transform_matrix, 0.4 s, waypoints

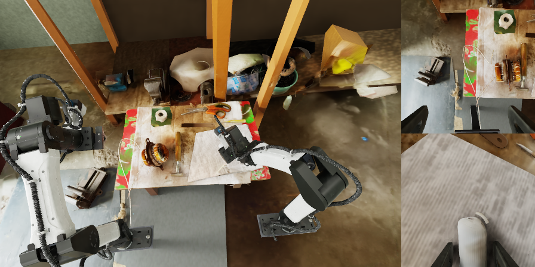R 323 -120 29, 49 22 -85, 54 -84 10, 45. L 275 350 302, 47 -1 -88, -2 -100 0, 94. Camera -85 8 904, 50 -2 -87, -9 -100 -3
right matrix: 0.687 0.541 0.485 0.323 0.505 -0.835 0.216 -0.120 0.522 0.097 -0.847 0.029; gripper: 0.045
left matrix: 0.884 -0.021 0.467 0.275 -0.019 -1.000 -0.010 0.350 0.467 0.000 -0.884 0.302; gripper: 0.094

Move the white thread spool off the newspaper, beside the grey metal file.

right matrix: 0.702 0.524 0.482 0.323 0.488 -0.847 0.211 -0.120 0.519 0.086 -0.851 0.027; gripper: 0.005
